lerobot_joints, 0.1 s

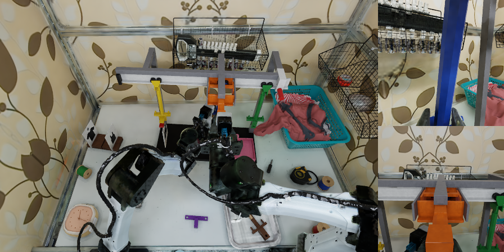R joints 69 85 62 51 72 -28, 279 -29 412, 99 -7 14, -7 -100 0, 22. L joints -39 118 64 68 -7 2, 457 -44 262, 82 -53 24, -54 -84 -1, 20. Camera -115 49 881, 62 2 -78, 0 -100 -2
{"right_j1.pos": 69.0, "right_j2.pos": 85.2, "right_j3.pos": 62.2, "right_j4.pos": 50.6, "right_j5.pos": 71.6, "right_j6.pos": -27.6, "right_grip.pos": 24, "left_j1.pos": -38.9, "left_j2.pos": 118.5, "left_j3.pos": 64.1, "left_j4.pos": 67.7, "left_j5.pos": -6.6, "left_j6.pos": 2.1, "left_grip.pos": 22}

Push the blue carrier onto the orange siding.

{"right_j1.pos": 69.0, "right_j2.pos": 85.2, "right_j3.pos": 62.2, "right_j4.pos": 50.6, "right_j5.pos": 71.6, "right_j6.pos": -27.6, "right_grip.pos": 19, "left_j1.pos": -37.9, "left_j2.pos": 115.4, "left_j3.pos": 62.8, "left_j4.pos": 69.0, "left_j5.pos": -4.0, "left_j6.pos": 1.4, "left_grip.pos": 21}
